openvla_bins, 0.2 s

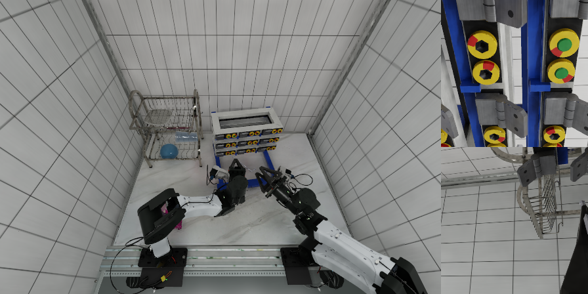R 160 103 700, -67 -64 37, -21 64 74, 43. L 70 61 784, 3 -75 66, 2 -66 -75, 4. Camera 887, 0 -64 -77

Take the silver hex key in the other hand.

128 128 128 129 128 129 119 128 128 128 128 128 128 0
